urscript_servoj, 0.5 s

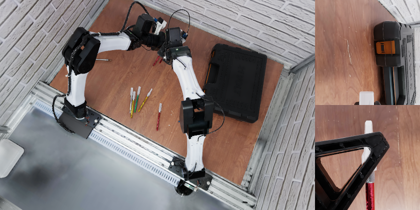R joints 37 129 114 -41 -4 46, 448 56 118, 38 40 -84, -4 -90 -44, 6. L joints -16 123 81 7 36 -51, 513 59 108, 49 -74 -46, 1 -53 85, 12. Camera 11 -130 908, 23 12 -97, 47 -88 0
servoj([0.6529, 2.2597, 1.9921, -0.7200, -0.0785, 0.8003]) # right
rq_move(238) # right
servoj([-0.2721, 2.1462, 1.4143, 0.1270, 0.6211, -0.8964]) # left
rq_move(222) # left

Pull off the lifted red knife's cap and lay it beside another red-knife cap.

servoj([0.6796, 2.1736, 1.8438, -0.6658, -0.0674, 0.8194]) # right
rq_move(255) # right
servoj([-0.2368, 2.4247, 1.8996, -0.0897, 0.6330, -0.8704]) # left
rq_move(255) # left
